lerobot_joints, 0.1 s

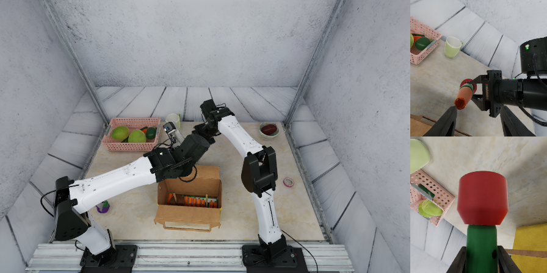R joints 27 125 122 -63 -25 84, 426 -13 185, 14 53 -84, -75 -49 -44, 35. L joints -60 94 89 -37 -52 -67, 328 9 317, 91 1 -41, 22 -85 48, 53. Camera -145 -56 875, 66 0 -75, 0 -100 1
{"right_j1.pos": 26.6, "right_j2.pos": 125.2, "right_j3.pos": 122.1, "right_j4.pos": -63.5, "right_j5.pos": -24.6, "right_j6.pos": 83.5, "right_grip.pos": 38, "left_j1.pos": -59.6, "left_j2.pos": 94.4, "left_j3.pos": 89.2, "left_j4.pos": -36.7, "left_j5.pos": -52.4, "left_j6.pos": -67.1, "left_grip.pos": 57}

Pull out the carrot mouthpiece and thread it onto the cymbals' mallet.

{"right_j1.pos": 26.4, "right_j2.pos": 123.1, "right_j3.pos": 123.6, "right_j4.pos": -62.3, "right_j5.pos": -24.6, "right_j6.pos": 84.5, "right_grip.pos": 32, "left_j1.pos": -59.1, "left_j2.pos": 95.7, "left_j3.pos": 87.8, "left_j4.pos": -34.2, "left_j5.pos": -51.9, "left_j6.pos": -65.5, "left_grip.pos": 58}
